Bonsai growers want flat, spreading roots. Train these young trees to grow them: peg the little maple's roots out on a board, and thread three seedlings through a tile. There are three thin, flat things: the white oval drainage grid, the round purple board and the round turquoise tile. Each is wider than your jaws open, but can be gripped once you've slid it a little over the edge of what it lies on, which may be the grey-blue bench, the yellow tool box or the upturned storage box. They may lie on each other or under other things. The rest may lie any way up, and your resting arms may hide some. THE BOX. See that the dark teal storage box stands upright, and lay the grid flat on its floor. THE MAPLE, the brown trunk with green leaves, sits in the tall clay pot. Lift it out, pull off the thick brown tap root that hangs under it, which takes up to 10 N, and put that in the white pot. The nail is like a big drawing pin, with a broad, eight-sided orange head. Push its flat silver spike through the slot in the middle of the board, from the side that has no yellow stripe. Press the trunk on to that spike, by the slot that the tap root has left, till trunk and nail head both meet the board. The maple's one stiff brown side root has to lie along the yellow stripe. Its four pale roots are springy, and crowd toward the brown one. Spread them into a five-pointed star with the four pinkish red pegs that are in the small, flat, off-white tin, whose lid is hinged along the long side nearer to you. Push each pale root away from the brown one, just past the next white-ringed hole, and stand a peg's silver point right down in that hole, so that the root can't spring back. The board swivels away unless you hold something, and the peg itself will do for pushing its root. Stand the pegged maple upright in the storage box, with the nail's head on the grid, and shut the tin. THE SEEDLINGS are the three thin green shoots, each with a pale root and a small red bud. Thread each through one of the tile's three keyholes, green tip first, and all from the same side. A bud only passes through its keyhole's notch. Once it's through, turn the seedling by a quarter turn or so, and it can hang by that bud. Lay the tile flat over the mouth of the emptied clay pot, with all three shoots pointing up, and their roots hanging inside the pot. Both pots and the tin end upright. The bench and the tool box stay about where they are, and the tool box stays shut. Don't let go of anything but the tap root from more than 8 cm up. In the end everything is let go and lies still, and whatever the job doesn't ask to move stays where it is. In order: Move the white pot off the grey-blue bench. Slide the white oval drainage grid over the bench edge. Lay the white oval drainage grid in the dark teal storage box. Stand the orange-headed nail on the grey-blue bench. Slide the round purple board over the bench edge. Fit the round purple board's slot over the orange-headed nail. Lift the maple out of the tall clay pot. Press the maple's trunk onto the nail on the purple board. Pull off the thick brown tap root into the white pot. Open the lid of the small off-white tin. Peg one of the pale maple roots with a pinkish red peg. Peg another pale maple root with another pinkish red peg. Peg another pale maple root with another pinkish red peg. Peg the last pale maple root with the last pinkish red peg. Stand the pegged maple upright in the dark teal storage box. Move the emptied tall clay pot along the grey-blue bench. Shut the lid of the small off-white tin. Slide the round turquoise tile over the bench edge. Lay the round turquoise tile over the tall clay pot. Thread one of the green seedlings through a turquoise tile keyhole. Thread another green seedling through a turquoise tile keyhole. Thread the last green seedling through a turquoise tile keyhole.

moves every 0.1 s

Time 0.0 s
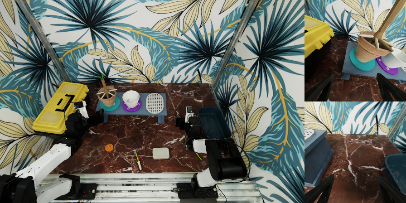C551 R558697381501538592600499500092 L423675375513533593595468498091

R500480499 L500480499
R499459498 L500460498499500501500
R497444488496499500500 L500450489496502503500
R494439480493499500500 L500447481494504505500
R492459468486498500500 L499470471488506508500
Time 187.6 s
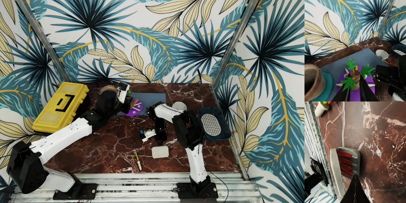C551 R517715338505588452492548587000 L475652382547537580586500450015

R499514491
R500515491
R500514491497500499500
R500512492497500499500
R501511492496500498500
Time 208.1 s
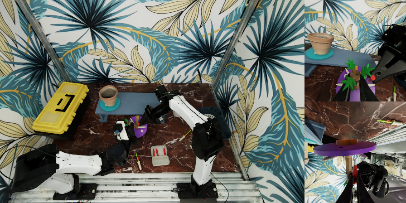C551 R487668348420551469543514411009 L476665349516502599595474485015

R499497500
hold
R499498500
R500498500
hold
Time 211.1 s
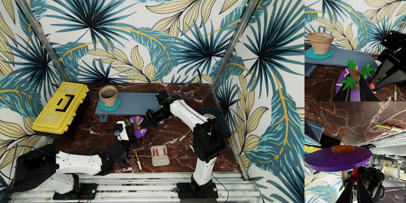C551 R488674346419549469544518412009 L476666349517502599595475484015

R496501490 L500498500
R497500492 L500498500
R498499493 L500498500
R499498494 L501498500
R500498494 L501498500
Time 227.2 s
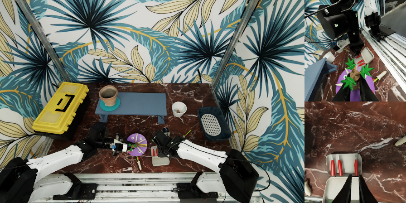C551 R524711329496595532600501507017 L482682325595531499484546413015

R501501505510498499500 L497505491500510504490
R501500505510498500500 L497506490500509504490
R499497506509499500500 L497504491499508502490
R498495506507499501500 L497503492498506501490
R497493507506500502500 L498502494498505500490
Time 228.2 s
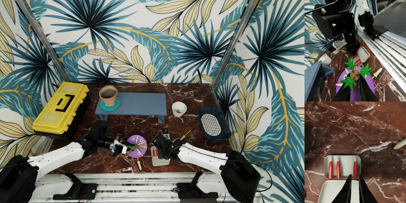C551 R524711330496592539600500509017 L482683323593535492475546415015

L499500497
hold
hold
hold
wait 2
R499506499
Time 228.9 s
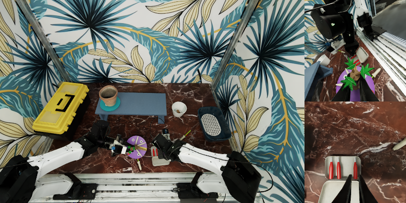C551 R524711330496591540600500510017 L482683323593535490474545415015

R499510498500498500500
R498513498
R498510499
R497509501
R497508502
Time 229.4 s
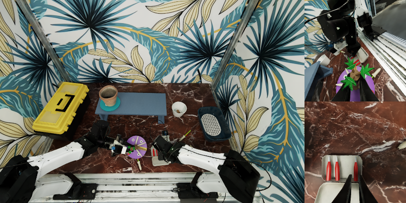C551 R524715330495591541599500511017 L482683323593535490474545415015

R498508501
R499509500
R499509501
R499509500
R499506501
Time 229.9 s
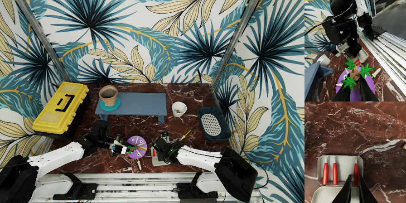C551 R524717330495591541599500511017 L482683323593535490474545415015

R499503501
R499502501
R500502500
R500502500
R501502500
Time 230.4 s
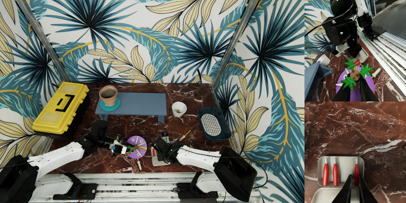C551 R524718330495591541599500511017 L482683323593535490474545415015

hold
hold
hold
R500500500499500500484
R500500500499500500484
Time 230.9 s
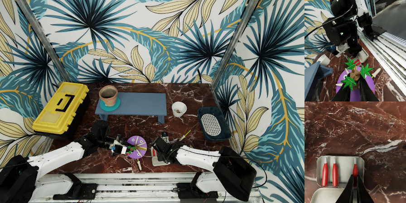C551 R524718330496591541599500512009 L482683323593535490474545415015

R499500499499500501492
R499500499499499501492
R499500499499499501492
R499485499
R499471499
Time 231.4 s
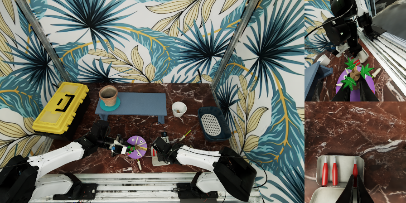C551 R524717329496592540599499513009 L482683323593535490474545415015

R497463499498501501492
R495461501497503503492
R495469498494504502492
R497476495491505502492
R495475495489507504492
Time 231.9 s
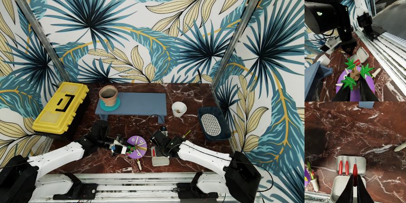C551 R520704331492593537599504511009 L482683323593535490474545415015

R493473496488508505492
R489470496485510507492
R486468495482512508492
R484468494480513509492
R482468492478514510492
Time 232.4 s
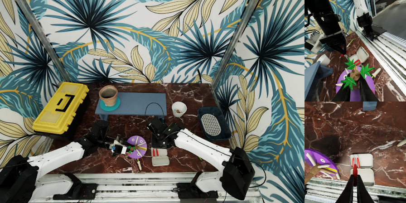C551 R513692332486596523599515498009 L482683323593535490474546415015

R482471490476514510492
R481473490475514511492
R481477489475514511492
R480479489475514511492
R479481489475514511492
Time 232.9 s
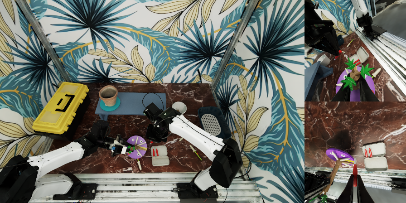C551 R504682333474597501594526477009 L482683323593535491474546415015

R478482490476515511492
R478485491476515512492
R477486492476515512492
R476489493476515512492
R474491495476514513492
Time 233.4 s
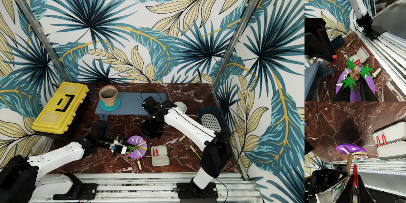C551 R495679332460590483584529454009 L482683323593535491474546415015

R473495495476514513492
R472497497476515514492
R479495499483511511492
R482499500486509510492
R486503500488508508492
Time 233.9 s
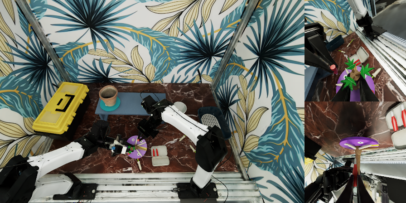C551 R487680331447579471574527438009 L482683323593535491474546415015

R488508499488507507492
R490509500489506505492
R492508501492504504492
R495506502494503503492
R498507502495502502492
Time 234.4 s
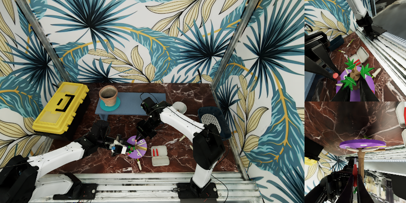C551 R484683332442575468569525432009 L482683323593535491474546415015

R500508502495502502492
R500507501495502501492
R500505499496501501492
R500502498496501501492
R500501498496501501492
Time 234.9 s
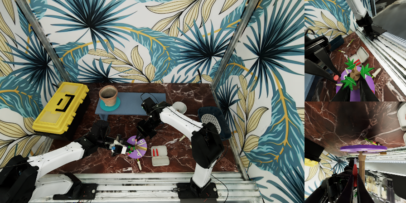C551 R484685333441574468569525432009 L482683323593535491474546415015

R500501497496501501492
R500501497496501501492
R501501498496501501492
R500501498
hold
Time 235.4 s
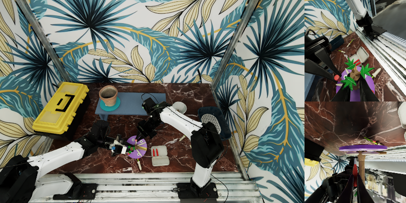C551 R484685333440573467568524430009 L482683323593535491474546415015

hold
hold
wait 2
R500502501500499501492
R500504502500499502492
R501507504
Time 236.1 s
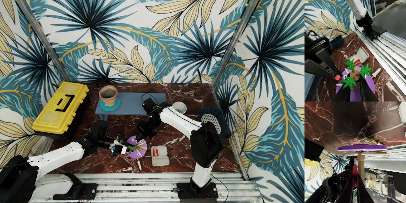C551 R484686333440572465567523430009 L482683323593535491474546415015

R501508505
R501507506
R500506506
R500504504
R500502503
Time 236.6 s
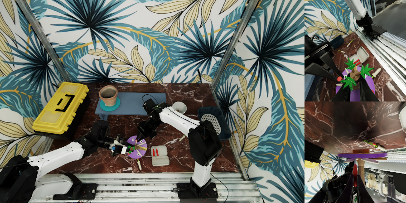C551 R484688334439571465567523429009 L482683323593535491474546415015

R500500502
hold
R498500503
R496499504
R493499505
R491497505
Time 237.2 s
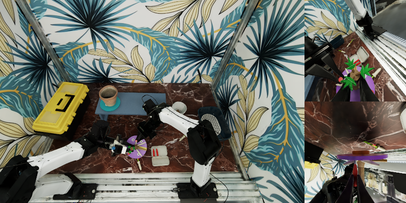C551 R484689334439571464567522429009 L482683323593535491475546415015

R489496506
R488495507
R487496506
R486496505503499501492
R486496504503499501492 L501499498
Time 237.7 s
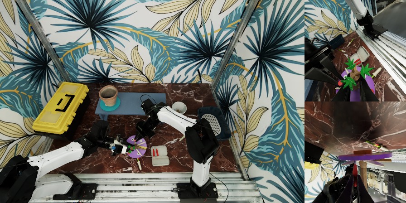C551 R482690335439571464567521429009 L482683323593535492475546415015

R486496504503499501492 L501499498
R487496504503500502492
R487497503504500502492
R489496503504500501492
R491497503503500501492
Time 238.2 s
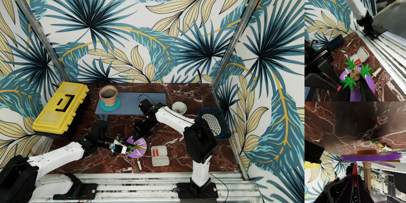C551 R479690335439570464567522429009 L482683323593535491475546415015

R493497503
R494497503
R495497503503499501492
R495497503503499501492
R495497503503499501492
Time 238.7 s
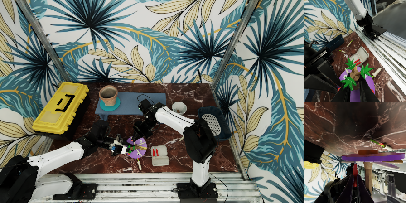C551 R478690335439570464567522429009 L482683323593535491475546415015

R496497503
R498498502
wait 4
R500497498
R500494497501499501492
R500491495
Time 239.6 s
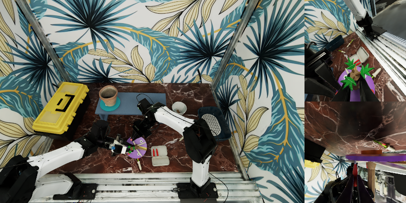C551 R477689336438571465567524430009 L482683323593535491474546415015

R500488494
R500485493502499502492
R501482492502499503492
R506483493502499503492
R511485494502500503492
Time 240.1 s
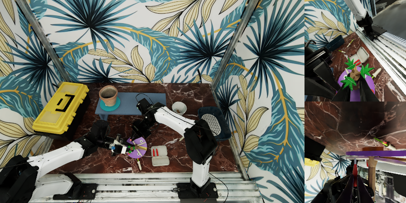C551 R477687335438571466568527432009 L482683323593535491474546415015

R514489494
R517493493
R516495493
R517495494 L499502500
R517495494 L499503500
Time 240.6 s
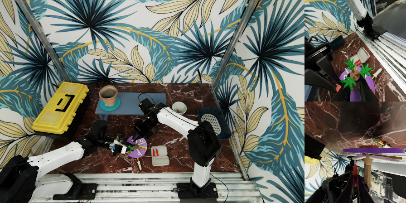C551 R480686334438571467568528433009 L482682323594534491475547415015

R517494493 L499502500
R514494493 L499503499
R511494494 L500502499
R509494494 L500502499
R508494494 L499502500
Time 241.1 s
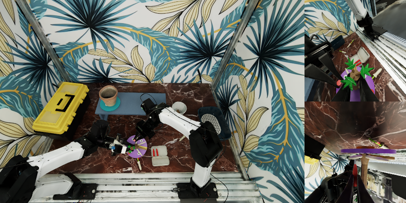C551 R482686334438571467568529433009 L482682323594534491475547415015

R508494494 L499502500
R507494494 L499502500
R506495495 L500502499
R503496496 L499502499
R501499498 L499502499
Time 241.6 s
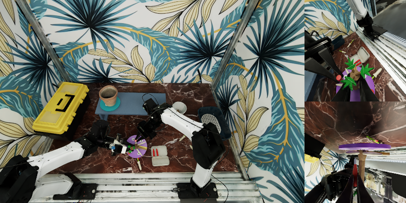C551 R484685332437570466568529432009 L482683323593534491475546415015

hold
hold
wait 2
R502502502
R503504505499500500492
R503506506
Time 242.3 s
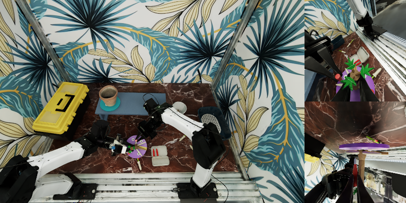C551 R484684333436569466567529432009 L482683323593535491475546415015

R502509506
R500512505
R499516505
R499515505
R499512504
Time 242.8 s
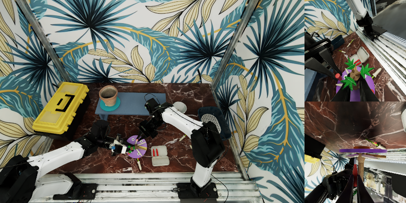C551 R485686334436569466567528432009 L482683323593535491475546415015

R498510503
R498508502
R495508503
R493508504
R491506504
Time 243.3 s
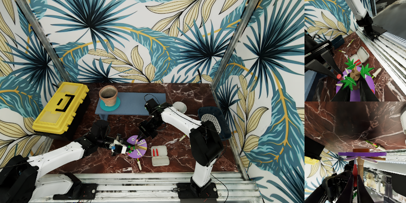C551 R485688334437569465568527431009 L482683323593535491475546415015

R489502505
R487499506
R485498507
R484499505
R483500504
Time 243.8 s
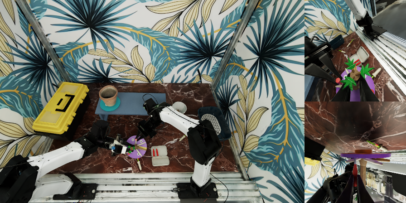C551 R483688335437569465567526431009 L482683323593535491475546415015

R484500503
R484500503
R485500503
R485501503
R487501504
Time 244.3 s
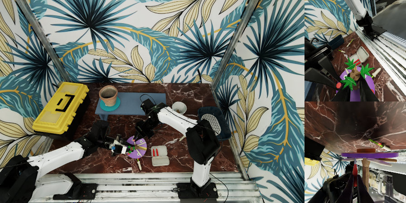C551 R481688334437569464567526431009 L482683323593535491474545415015

R489501505
R491500505
R491500505
R491500505
R491500505
